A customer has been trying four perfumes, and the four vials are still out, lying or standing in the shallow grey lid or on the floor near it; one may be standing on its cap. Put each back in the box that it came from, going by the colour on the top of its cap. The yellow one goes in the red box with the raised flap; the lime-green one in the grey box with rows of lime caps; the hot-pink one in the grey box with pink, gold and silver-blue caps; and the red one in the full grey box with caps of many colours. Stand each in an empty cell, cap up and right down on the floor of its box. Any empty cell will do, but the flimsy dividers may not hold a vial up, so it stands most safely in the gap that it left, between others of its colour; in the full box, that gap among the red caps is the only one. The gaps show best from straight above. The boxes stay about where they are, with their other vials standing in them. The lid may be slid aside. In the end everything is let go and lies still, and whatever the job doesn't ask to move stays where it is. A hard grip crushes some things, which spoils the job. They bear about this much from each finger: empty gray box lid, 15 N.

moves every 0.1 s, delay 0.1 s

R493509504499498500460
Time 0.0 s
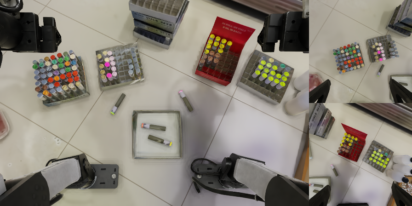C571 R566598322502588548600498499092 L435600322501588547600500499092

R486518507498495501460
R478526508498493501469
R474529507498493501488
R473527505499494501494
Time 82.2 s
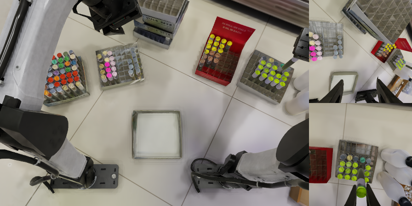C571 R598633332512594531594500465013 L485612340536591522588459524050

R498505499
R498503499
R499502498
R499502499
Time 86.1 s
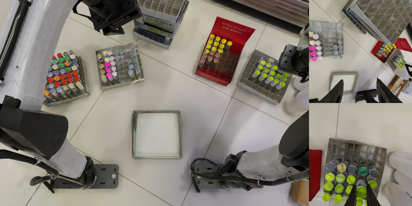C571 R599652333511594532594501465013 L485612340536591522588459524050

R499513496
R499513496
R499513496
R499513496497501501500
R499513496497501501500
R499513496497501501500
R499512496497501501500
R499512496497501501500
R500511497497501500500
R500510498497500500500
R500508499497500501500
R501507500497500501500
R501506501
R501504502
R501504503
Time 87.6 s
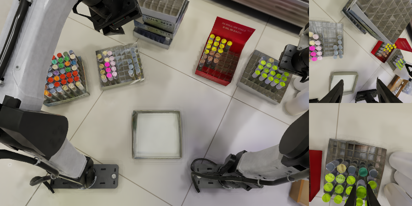C571 R599652334511594532594501465013 L485612340536591522588459524050

R502503504
R502502503
R502502503
R502503503
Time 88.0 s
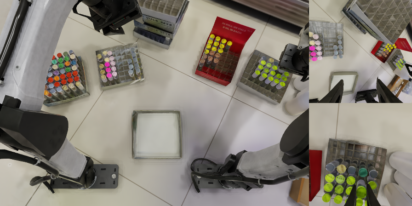C571 R599652334510594531594501465013 L485612340536591522588459524050

R502503502
R501503502
R501503502
R502502502
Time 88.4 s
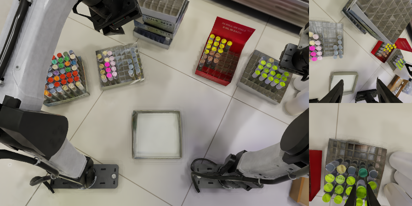C571 R599652334510595531594502465013 L485612340536591522588459524050

R502502501
R502502501
R502502501
R502502501
R502502501
R502502501
R502502501
R501502500
R501502500
R501501500
R501499500
R501497500
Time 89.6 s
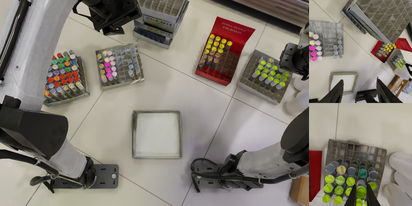C571 R599652334510595531594502465013 L485612340536591522588459524050

R501495500
R501495500
R501495500
R500495500
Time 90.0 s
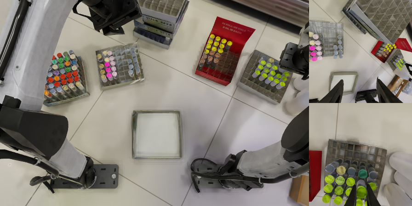C571 R599652334509595530594502465013 L485612340536591522588459524050

R500495500
R501495500
R501495501
R501495501
R501495501
R501496501
R502496501
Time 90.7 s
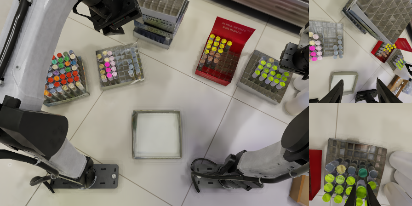C571 R599652334509595529594502465013 L485612340536591522588459524050

R502496501
R501496501
R501496502
R501495501
R501494501
R500494502
R500494502
R500495501
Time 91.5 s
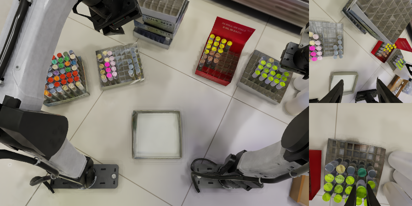C571 R600651334510595529594501465013 L485612340536591522588459524050

R500496501
R500496501
R500496501
R499496501
R499497501
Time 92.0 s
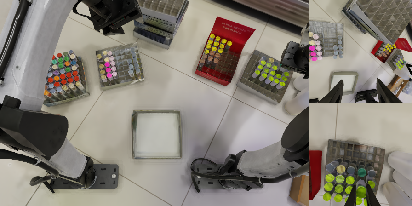C571 R600651334510595529594501465013 L485612340536591522588459524050

R499497501
R500497501
R500498500
R500498500
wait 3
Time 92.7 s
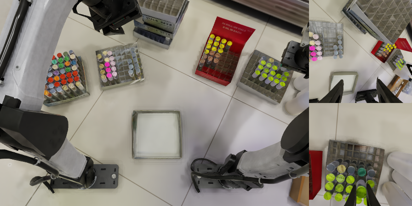C571 R600650334510595530594501465013 L485612340536591522588459524050

hold
R500500500
R499499500
R499498500
R500497500
R500497501
R500498501
hold
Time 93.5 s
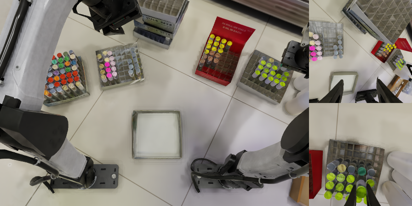C571 R600650334510595529594501465013 L485612340536591522588459524050

hold
R500499500501500499500
R500499500502500498500
R499500499503500498500
R498503497503500498500
R495508493502500499500
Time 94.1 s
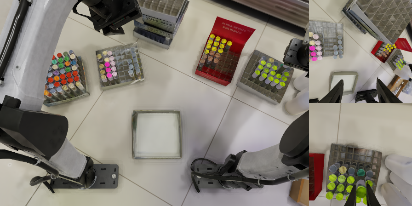C571 R601647335513593534594500465013 L485612340536591522588459524050

R495511492501500500500
R495511492501500500500
R495511493502500499500
R495511493
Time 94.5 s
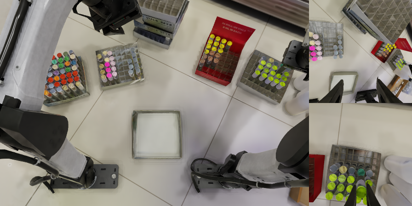C571 R600647335516591539594499465013 L485612340536591522588459524050

R495510493501500500500
R496511494
R496511494
R496511495498500502500
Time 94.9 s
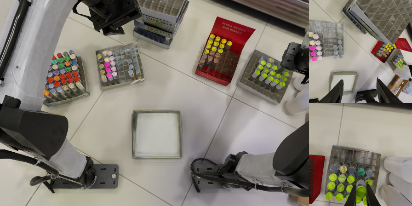C571 R600647334517589542594498465013 L485612340536591522588459524050

R496511495498500502500
R497509496
R498506498
R499503499
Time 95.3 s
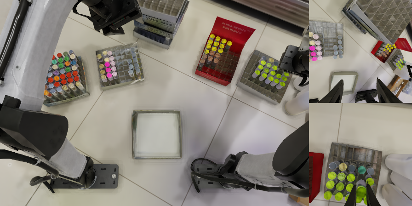C571 R599649333517590540594498465013 L485612340536591522588459524050

R499502500
hold
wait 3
R499502500
R500502500
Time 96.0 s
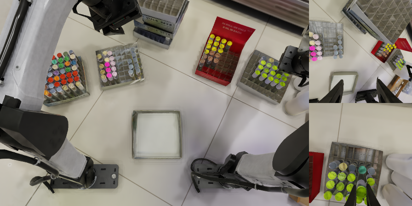C571 R599649333516590540594499465013 L485612340536591522588459524050

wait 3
R500501500
R501502499
R501502499
R500502499
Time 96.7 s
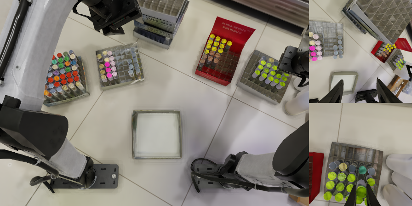C571 R599649333516590540594499465013 L485612340536591522588459524050

hold
hold
R501502499
R501502499499501500500
R501502499
R502501499
R502501499
R501501499
R501501499
R501501499
R501501499
R501501499
R501501499
hold
R501502499
R501502499
R501502499
R501502499
R501502499
R501502499
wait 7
R500501501
R501502501
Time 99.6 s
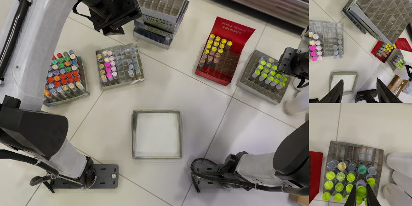C571 R599651333516590540593499464013 L485612340536591522588459525050

R500502501
hold
hold
hold
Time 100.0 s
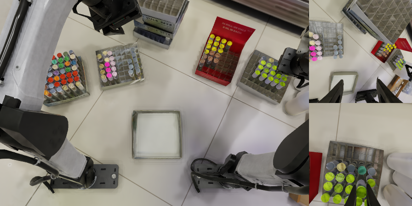C571 R599651333516590540593499464013 L485612340536591522588459525050

hold
R499501501
R499502501
R499504501
R499505501
R499506500
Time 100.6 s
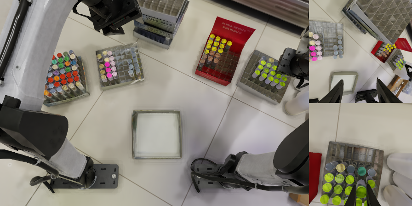C571 R599652333516590540593499464013 L485612340536591522588459525050

R498507500
R498508500
R499509500
R499506500
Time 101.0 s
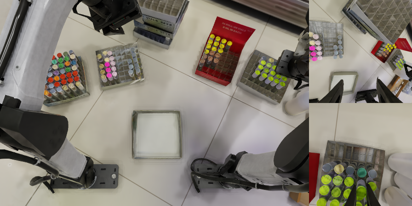C571 R599654333516590540593499464013 L485612340536591522588459525050

R498503500
hold
hold
hold
R499500501500499500524
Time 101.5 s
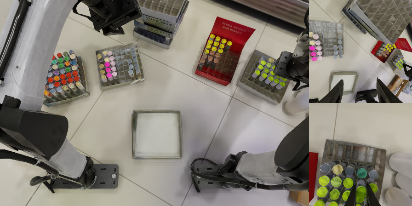C571 R599655333516590540593499464013 L485612340536591522588459525050

R500500500500499500524
R500500500500499500513
hold
hold
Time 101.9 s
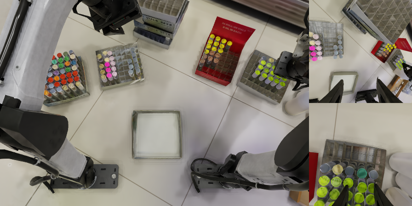C571 R599655333516590540593499464036 L485612340536591522588459525050

hold
R501490502
R502480504
R501462505
R502443510504499498500
R492436512506496497500
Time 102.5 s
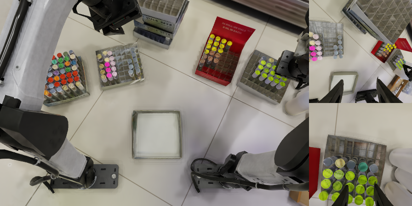C571 R598652331513593535593500464036 L485612340536591522588459525050

R482432514508493496500
R484447513508493496500
R492461511509496496500
R497477506506498497500
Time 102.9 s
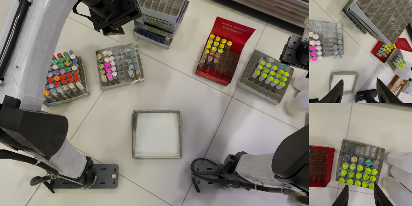C571 R595639333513592537595500469036 L485612340536591522588459525050

R496481505505498498500
R496481505505498498500
R497481504505498498500
R498482504505499498500
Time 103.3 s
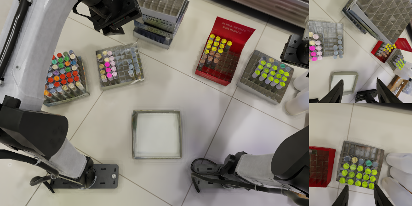C571 R594637333513591538595499470036 L485612340536591522588459525050

R498487504504499499500
R498494502
hold
hold
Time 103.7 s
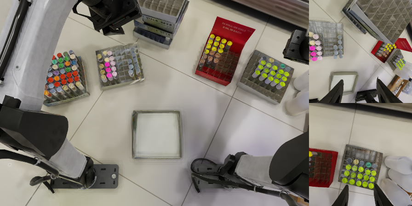C571 R594633334514590542596499470036 L485612340536591522588459525050

hold
hold
hold
hold
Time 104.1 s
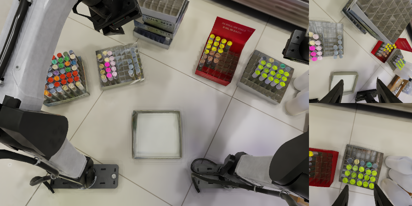C571 R594633334514590542596499471036 L485612340536591522588459525050

hold
hold
hold
hold
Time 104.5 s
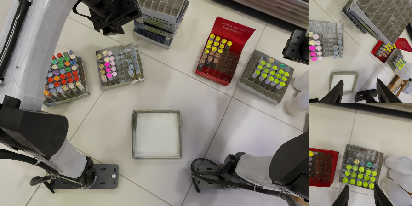C571 R594633334514590542596499471036 L485612340536591522588459525050

hold
hold
hold
hold
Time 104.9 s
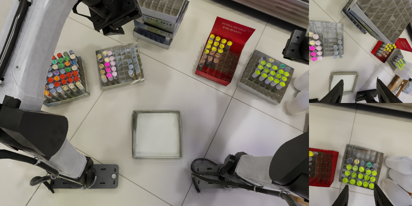C571 R594633334514590542596499471036 L485612340536591522588459525050

done
